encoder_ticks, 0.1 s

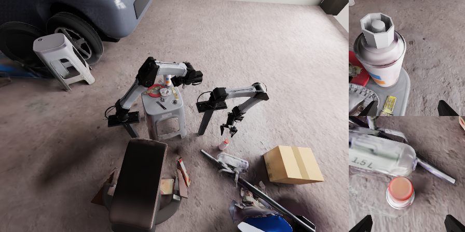R joints -94 179 67 2 45 113, -132 -478 -292, -69 30 -66, 35 93 6, 85. L joints -79 137 115 -77 -54 -111, 221 -92 111, 78 24 -58, 39 -91 15, 72. Camera -519 50 820, 51 -9 -86, -18 -98 -1
975,4084,2807,2065,2559,3334,85,1154,3601,3360,1172,1434,784,72

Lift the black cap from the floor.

1077,4083,2778,2096,2497,3287,84,1183,3549,3409,1221,1587,868,71
